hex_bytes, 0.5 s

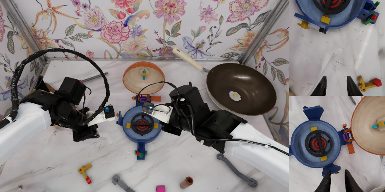R 71 525 297, -40 73 56, 31 -47 83, 25. L -169 583 256, 32 94 11, 32 -1 -95, 35. Camera 696, 1 81 58, 100 -1 0

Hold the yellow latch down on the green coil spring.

8F454C70C7A1741906BDD75392E8047C36027149F2
